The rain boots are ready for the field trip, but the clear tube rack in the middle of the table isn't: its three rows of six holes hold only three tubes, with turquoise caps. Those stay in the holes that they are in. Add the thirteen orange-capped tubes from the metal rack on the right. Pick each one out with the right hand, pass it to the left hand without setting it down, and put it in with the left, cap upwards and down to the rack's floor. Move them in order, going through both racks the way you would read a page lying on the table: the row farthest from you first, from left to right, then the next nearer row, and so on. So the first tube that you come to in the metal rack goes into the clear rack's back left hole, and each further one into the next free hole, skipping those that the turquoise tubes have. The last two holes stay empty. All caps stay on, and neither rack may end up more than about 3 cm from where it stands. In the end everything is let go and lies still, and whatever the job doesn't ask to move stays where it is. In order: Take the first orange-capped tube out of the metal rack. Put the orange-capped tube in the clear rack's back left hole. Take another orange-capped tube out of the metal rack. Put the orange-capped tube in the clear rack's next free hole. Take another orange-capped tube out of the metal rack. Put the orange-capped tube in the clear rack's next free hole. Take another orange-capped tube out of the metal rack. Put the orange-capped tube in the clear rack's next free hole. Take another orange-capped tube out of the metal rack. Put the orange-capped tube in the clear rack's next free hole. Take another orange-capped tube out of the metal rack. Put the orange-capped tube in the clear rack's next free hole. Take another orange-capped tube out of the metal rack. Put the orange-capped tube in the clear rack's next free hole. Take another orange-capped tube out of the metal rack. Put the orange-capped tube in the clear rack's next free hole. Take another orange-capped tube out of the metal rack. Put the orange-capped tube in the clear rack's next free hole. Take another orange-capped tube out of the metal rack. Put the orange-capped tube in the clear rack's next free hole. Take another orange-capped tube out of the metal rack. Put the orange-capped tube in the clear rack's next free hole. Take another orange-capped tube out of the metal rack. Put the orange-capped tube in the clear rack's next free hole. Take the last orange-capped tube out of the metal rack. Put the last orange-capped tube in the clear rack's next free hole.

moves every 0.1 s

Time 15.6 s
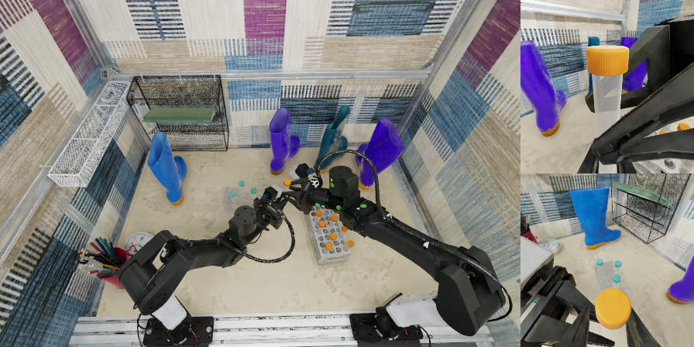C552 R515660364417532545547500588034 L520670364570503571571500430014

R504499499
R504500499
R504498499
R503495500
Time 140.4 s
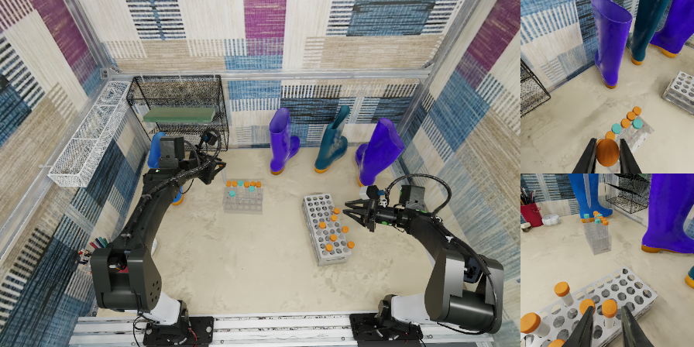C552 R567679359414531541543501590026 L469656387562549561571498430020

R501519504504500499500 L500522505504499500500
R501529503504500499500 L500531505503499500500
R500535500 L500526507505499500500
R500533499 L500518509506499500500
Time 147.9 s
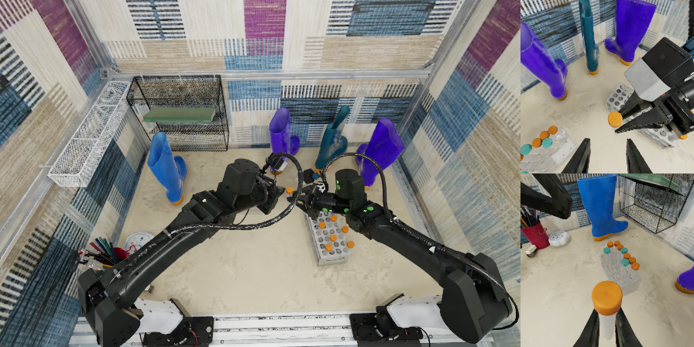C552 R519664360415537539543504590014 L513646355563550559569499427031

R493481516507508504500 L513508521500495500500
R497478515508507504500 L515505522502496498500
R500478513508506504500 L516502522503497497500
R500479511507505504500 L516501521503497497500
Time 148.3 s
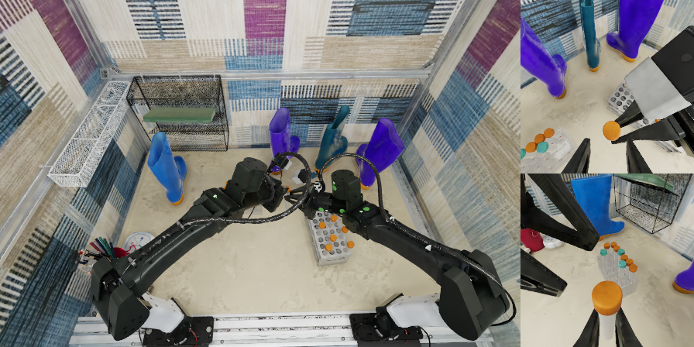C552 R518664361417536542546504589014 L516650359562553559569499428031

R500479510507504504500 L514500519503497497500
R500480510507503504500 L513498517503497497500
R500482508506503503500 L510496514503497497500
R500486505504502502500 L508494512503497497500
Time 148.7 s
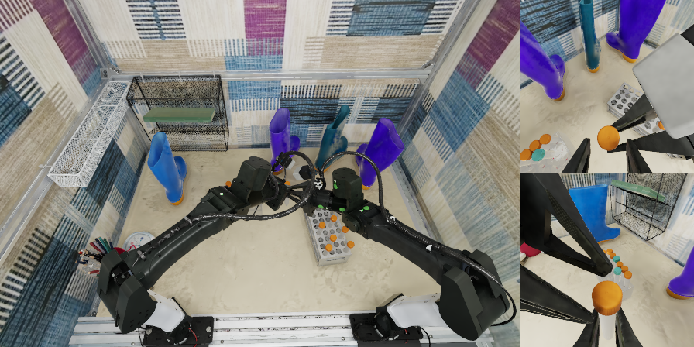C552 R518660363417532545548501588014 L518652361562553559569499428031

R501493503 L506493510503497497500
R501497500 L505493510503497498500
L505494509503497498500
L504496508502497498500
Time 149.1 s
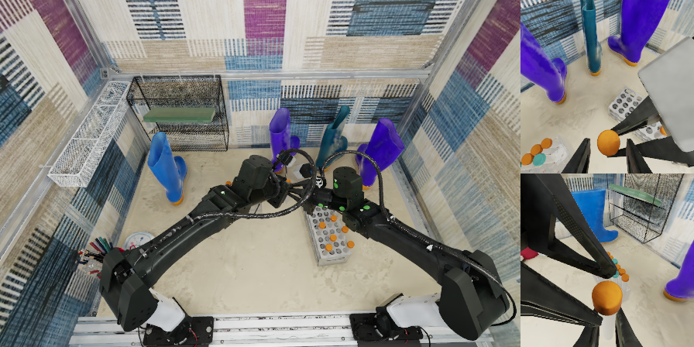C552 R518659364417531546549500587014 L519651363561551560570499429031

L503498504
L502499502
hold
hold
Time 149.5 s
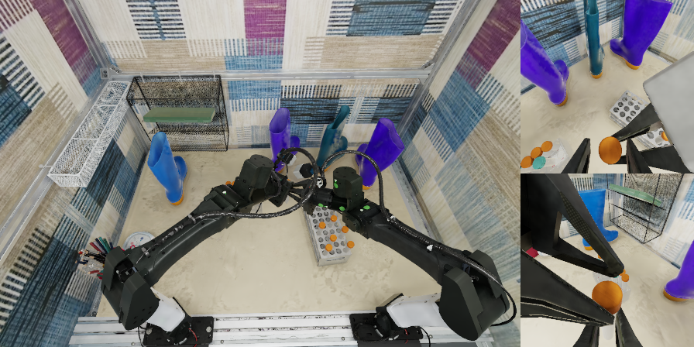C552 R518659364417531547549500587014 L520650364561550562572499430031

hold
hold
hold
hold
hold
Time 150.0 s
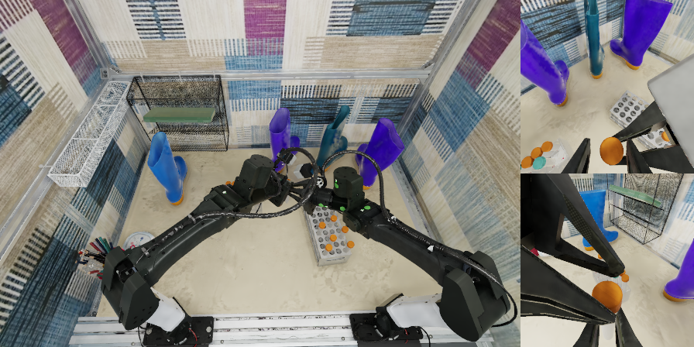C552 R518659364417531547549500587014 L520650364561550562572499430031

hold
hold
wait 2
L500501499500501500494
L500501499500500500494
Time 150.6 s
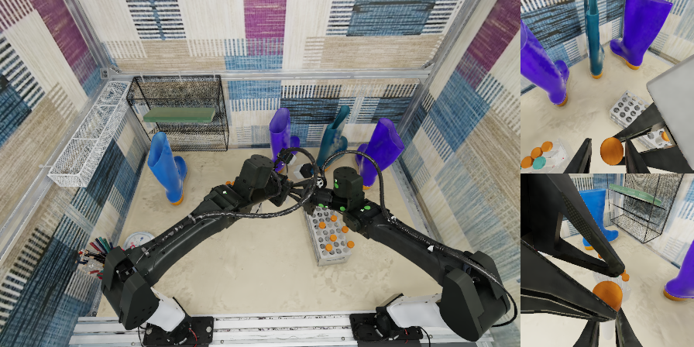C552 R518659364417532546549500587014 L520650364561550562572499430028

L500501499500500500488
L499501500500500501488
L498501501500500501488
L498501501500500500489
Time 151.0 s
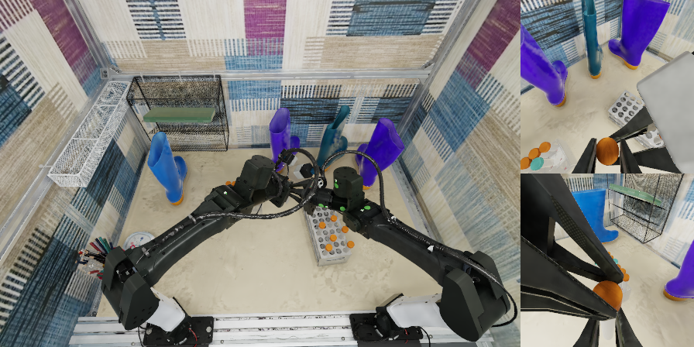C552 R518659364417532546549500587014 L520650363561550561571499430020

L499501500500500500494
L499501500500500500494
L499501500500500500494
L499501500500500500504
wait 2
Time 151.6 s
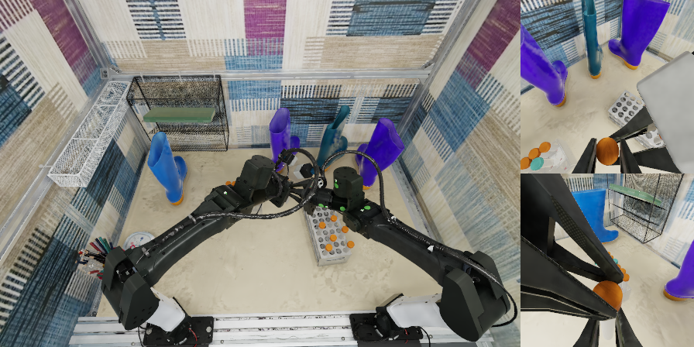C552 R518659364417532546549500587014 L520650363561550561571499430020

R500500500500500500520
R500500500500500500520
R508501496500500500513 L490501505
R517501492 L480501510
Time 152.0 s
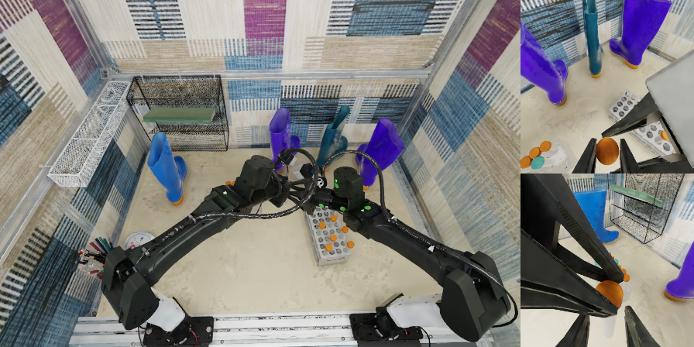C552 R518658363417531546549500587033 L519651365561550562572499430020

R533507486498500495500 L462500519501500501500
R547516483495500490500 L450497522
R557528484490499483500 L441494523503503501500
R561540483484498477500 L439494522503505502500
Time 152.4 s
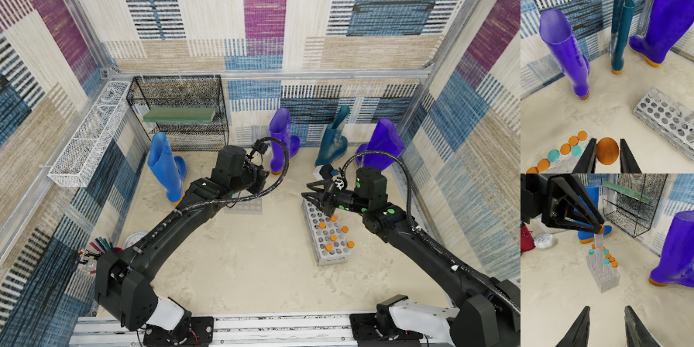C552 R534658361421537549552497585033 L500652376556550566576500435020

R562549482481497473500 L440497519502507503500
R562548479480495473500 L441501518501509503500
R552548477482494477500 L453505514501509502500
R543550476482494481500 L465508512501510502500
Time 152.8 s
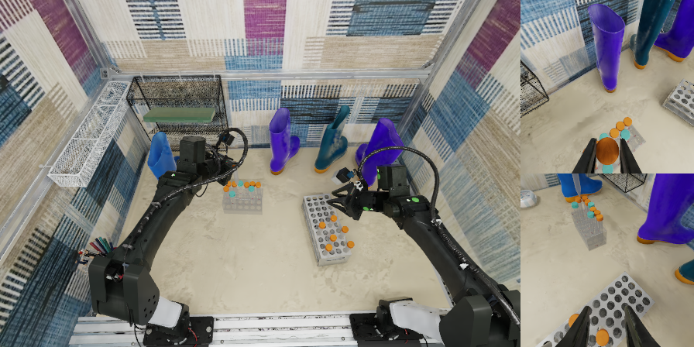C552 R554668359434561544553496584033 L477653385554551568577503436020

R527542477486493487500 L484511506500510501500
R518531482489494491500 L493510503500509501500
R509520488493496494500 L500504499500507500500
R504515492494497497500 L504501498500506500500
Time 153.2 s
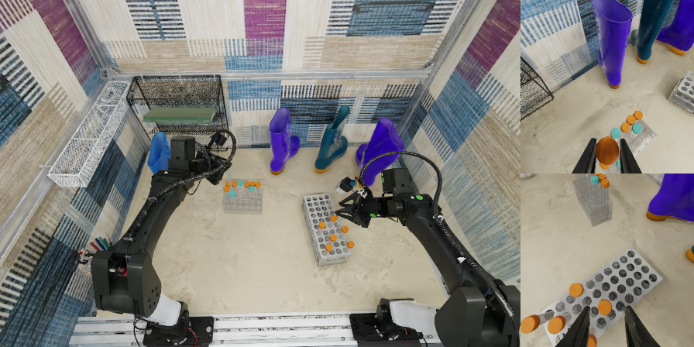C552 R559675355438569537549498587033 L473656387556551565574504433020

R502511495495498498500 L504501498500505499500
R502511496495499498500 L504501498500504499500
R502510496495500499500 L503502498499503499500
R502510497495500499500 L503502499499503499500
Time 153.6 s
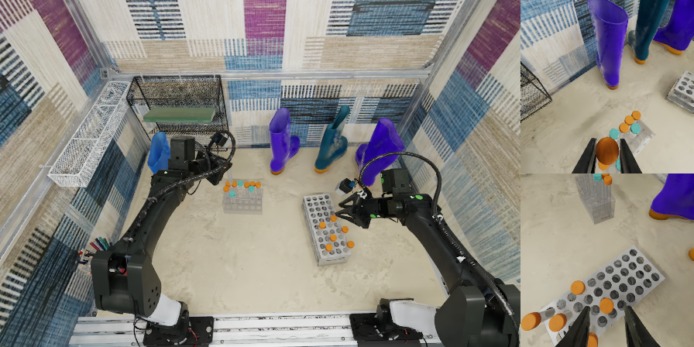C552 R559676354438570535548498588033 L474656387558550564573504431020

R502508497496500499500 L502502499
R502506498497500499500 L501502499
R501503499
hold
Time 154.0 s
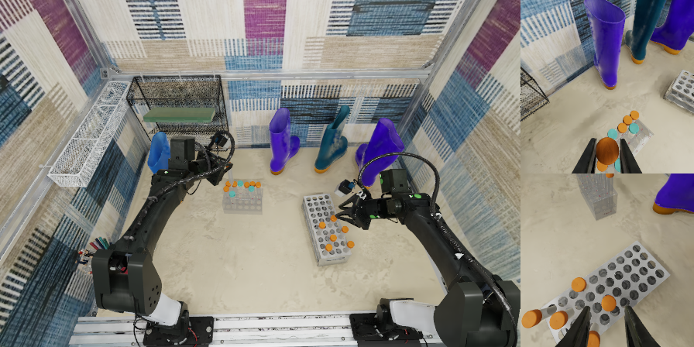C552 R560677354438572533548501588033 L474656387559550563571503430020

hold
hold
hold
L500510503502500500509
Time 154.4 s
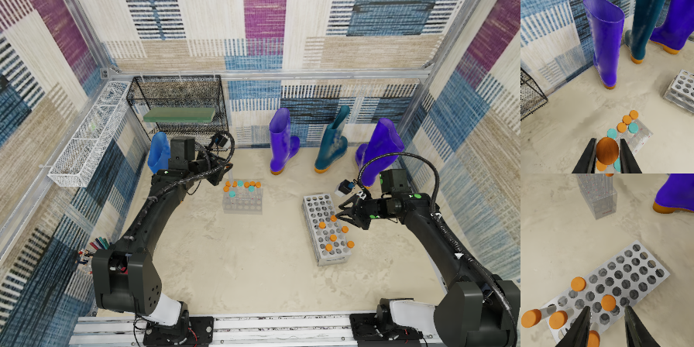C552 R560678354439572533548501588033 L474656386559550563571503430020

R500499502 L501521505504500500500
R498503504501501500500 L501533505503500500500
R495507506 L501536504
R494511506 L501527505504499500500
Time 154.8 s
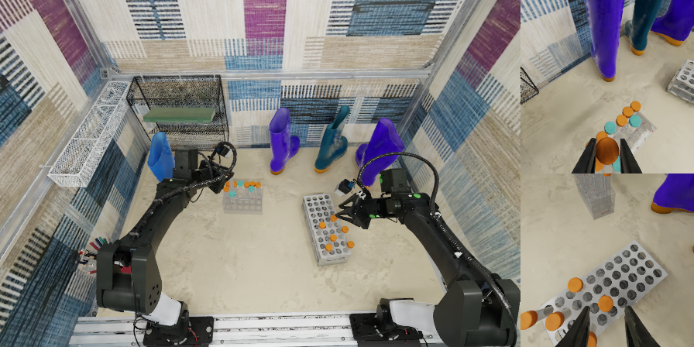C552 R560678355439572534549500587033 L474668386559552561571502430020

R494516503 L501521506504499500500
R494517501 L501515506505500500500
R495515501 L501515506505499500500
R495513502 L501519505504499500500
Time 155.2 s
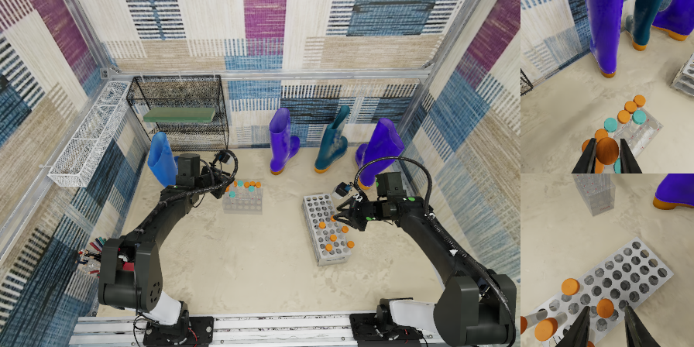C552 R559683355440572534549500587033 L474675386559551562571502430020

R495512501 L501521504504499500500
R496511501 L502520505504499500500
R496510500 L501518504503499500500
R496509500 L501514503
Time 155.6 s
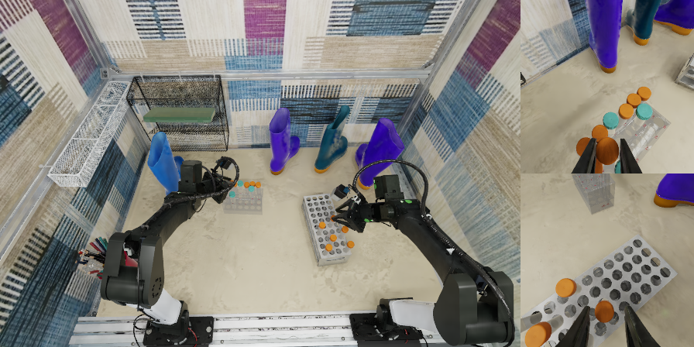C552 R559685355440572534549500587033 L474682386559551562571503430020

R496508499 L501511503
R496506499 L501509502
R496506499 L501509502502499500500
R496506499 L501510501501499500500
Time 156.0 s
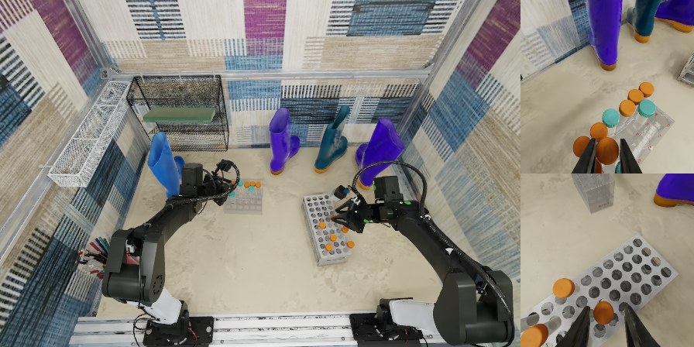C552 R559686356440572535549499587033 L474684386559551563571503430020

R496506498 L501510501
R496506498 L501509500
R497505498 L501507500
R497505498 L501504501
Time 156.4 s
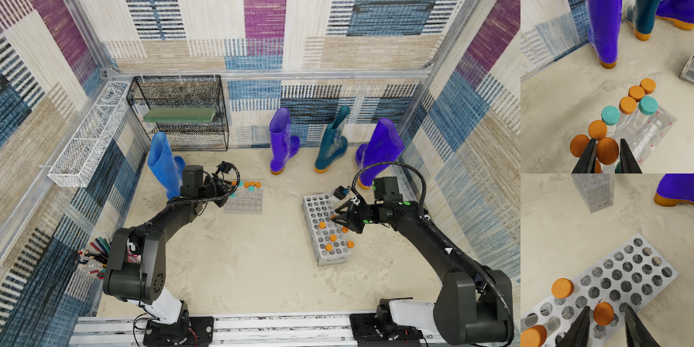C552 R559687356440572535549499587033 L474686386559551563571503430020

R497504498 L501503501
R497504498 L501503501
R497503498 L501503501
R498502499 L501503501
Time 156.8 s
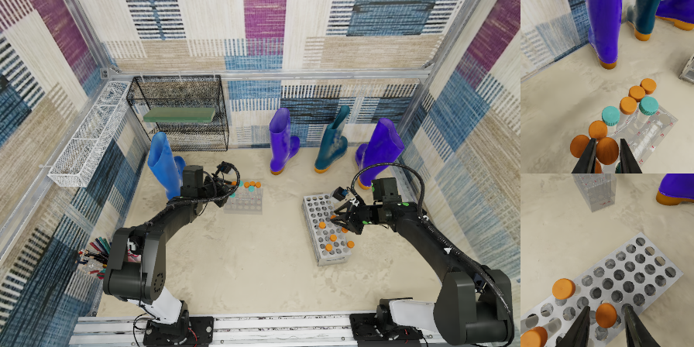C552 R558688355439572534549500587033 L474687386559550563571503430020

L501503500
hold
hold
hold
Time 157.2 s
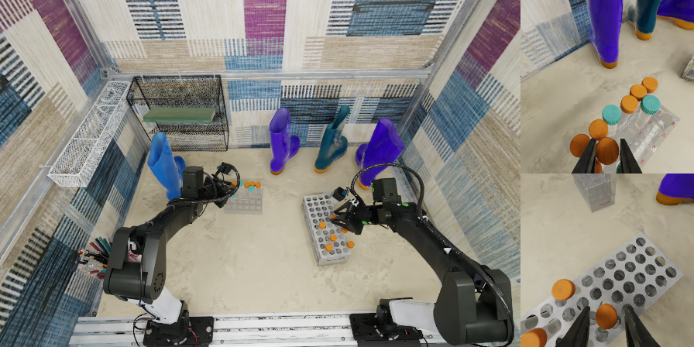C552 R558688355439572535549500587033 L474687387559550563572504430020

hold
hold
hold
R499500499499499500494 L500500500499500501520
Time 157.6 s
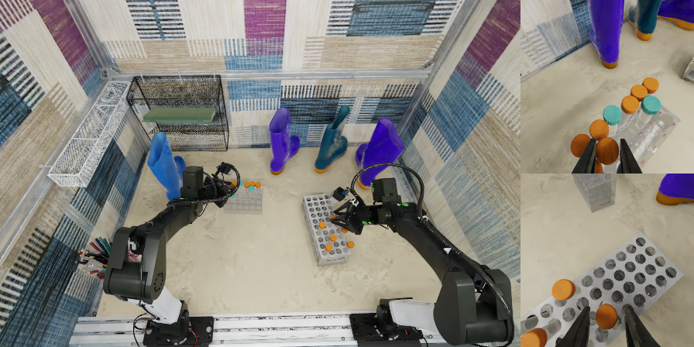C552 R558688355439572535549500587032 L474687387559550564572504431024

R499500499499499500494 L500500500499500501520
R500500500499499500488 L500499499499501501512
R500499500500499500488 L501497498
R500498499500499500488 L500485497498501500500
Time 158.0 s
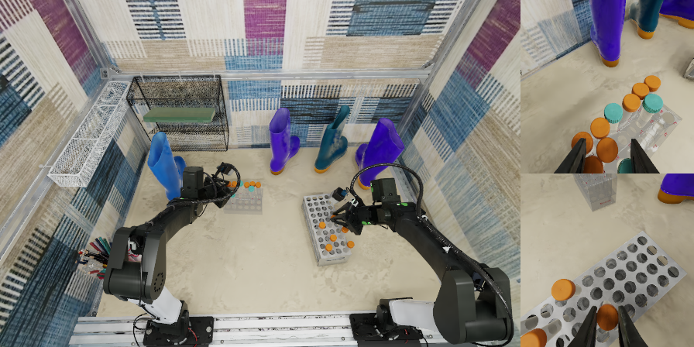C552 R558689355439572534549501587020 L474688386558551563572503431039

R500498499500500500489 L499472497
R500489498499500500494 L507458491504500497500
R501481497498500500494 L514448483508500494500
R502462497498500500494 L526455473511500490500
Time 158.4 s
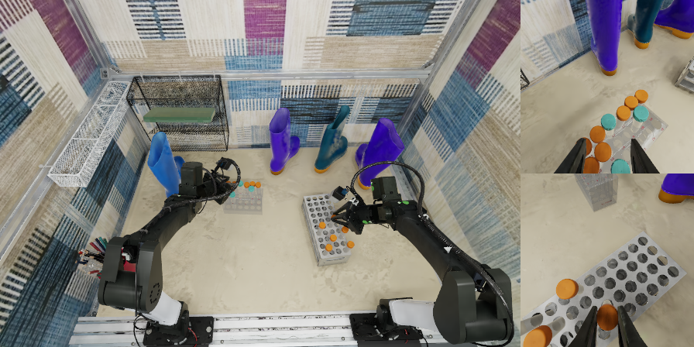C552 R558686355439573532549502587019 L476677384559547565572505431039

R502447497499500500504 L535470467512500487500
R503432496 L538484465512499485500
R503425493 L538484469513498484500
R497421495498501500500 L536475472516497483500
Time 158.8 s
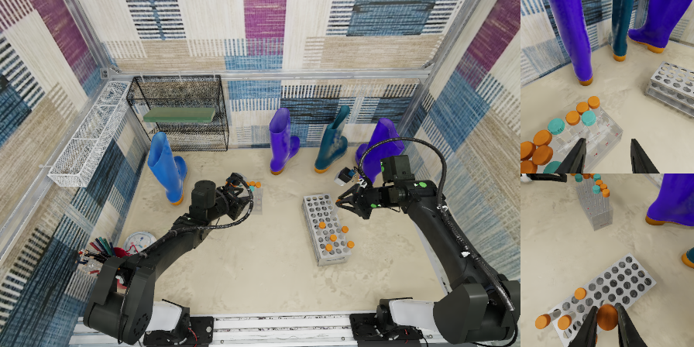C552 R558663357439571535549498587019 L490678370566537566570501429039

R492423497497502500500 L535468474519496482500
R466454504495503500500 L534466474519495481500
R442482508495503500500 L533467474519495481500
R426507510493504500500 L530469479517495482500
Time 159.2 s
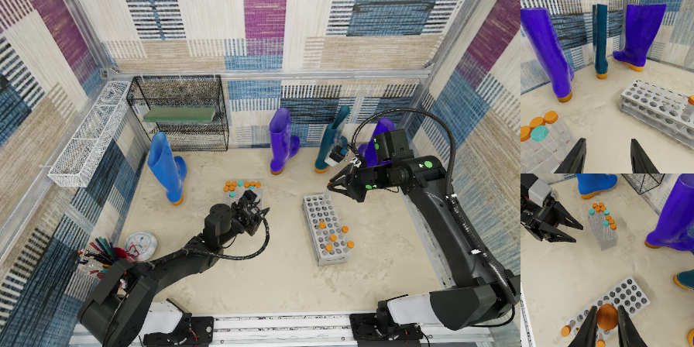C552 R544647357437571531544499590019 L504676358571519568569501427039

R424510520496507500500 L527472485515495484500
R436503526501509501500 L519478497510495488500
R446496527504509502500 L513484504507496491500
R464491524505508503500 L509485511505496493500
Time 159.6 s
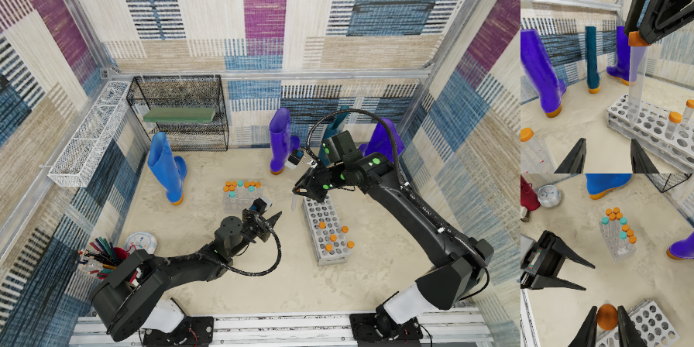C552 R522653359439574527544504590019 L512674355572509569570500428039

R475489520506507503500 L510486515504497495500
R487489516505506503500 L513483518504498495500
R493489512505505503500 L515483518504499495500
R497489511505504502500 L515485516504500496500
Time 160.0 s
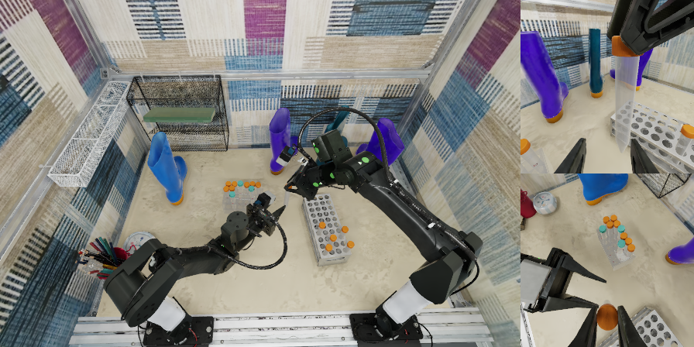C552 R518652362439574529547503588019 L515673360570507571571500430039

R497490510505503502500 L514487515503500497500
R497490509504502502500 L512487512503500497500
R497491508504502503500 L511487511503500497500
R497493505503501502500 L508489507503500497500
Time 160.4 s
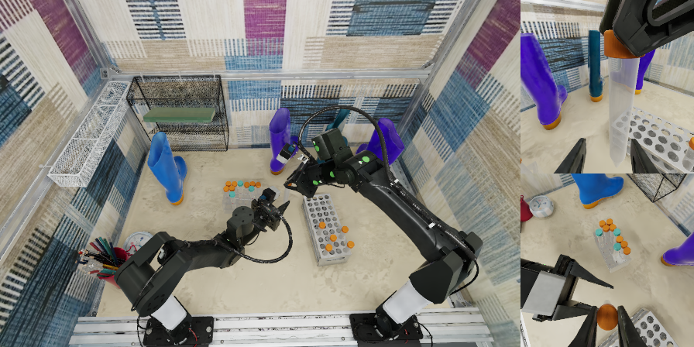C552 R517651363439573532548501588019 L519673364570506571571500430039

R498496504 L505490504502500498500
R499498502 L503490502502500498500
R500498502 L502489502502500497500
L502489502502500497500
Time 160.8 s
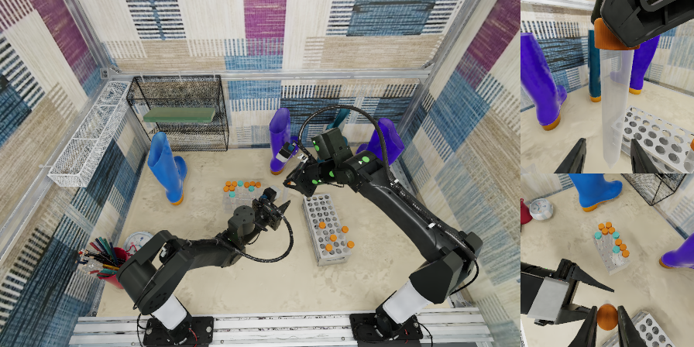C552 R517650364439572533548501588019 L519673364570506571571500430039

L502489502502500498500
L502490502502500498500
L501493501
L501497500
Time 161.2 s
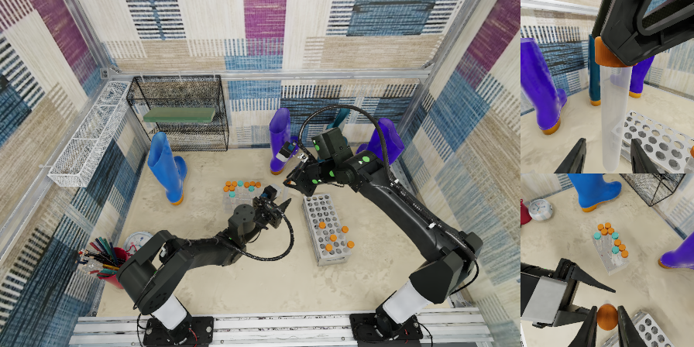C552 R517650364439571534549500587019 L520671365570504571571500430039

L500498499
hold
hold
hold
L500499500500500500494
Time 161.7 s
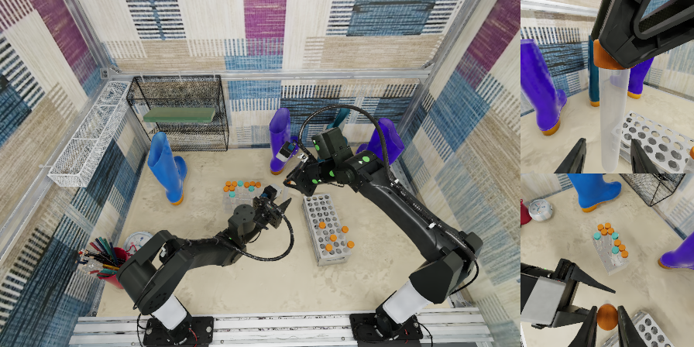C552 R517650364439571534549500587019 L520671365570504571571500430038

L500500500500500500494
L500500500500500500488
L500500500500500500488
L500500500500500500488
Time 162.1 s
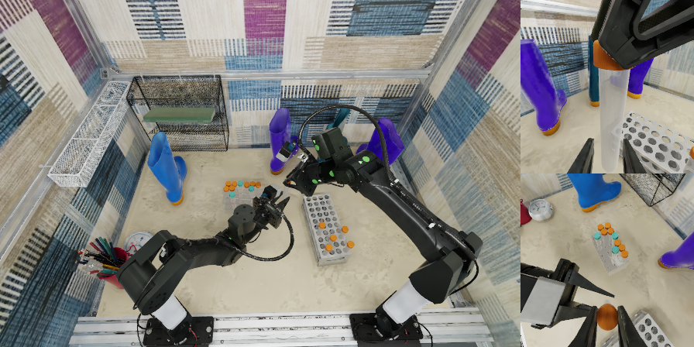C552 R517650364439571534549500587019 L520671365570504571571500430023

L500500500500500500488
L500500500500500500488
L499500500500500500491
L499500501500500500492
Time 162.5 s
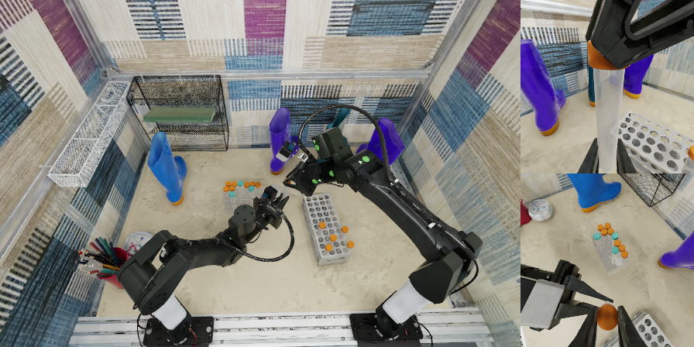C552 R517650364439571534549500587019 L520671364571504571571500429014

L499500501500500500495
L499500500500500500495
L500500500500500500504
hold
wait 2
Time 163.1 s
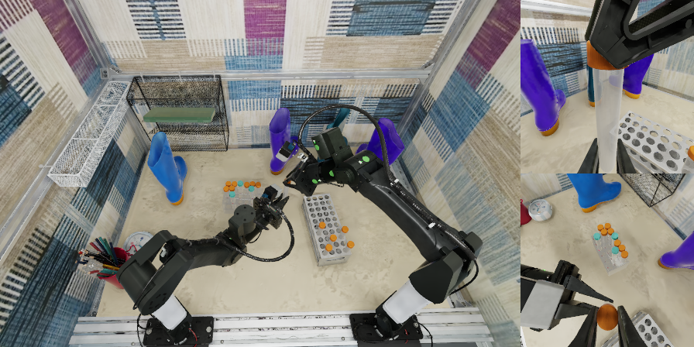C552 R517650364439571534549500587019 L520671364571504571571500429014

R499499500500500501516
R498497501501500502516
R497495503504499507511
R496493504508499512500
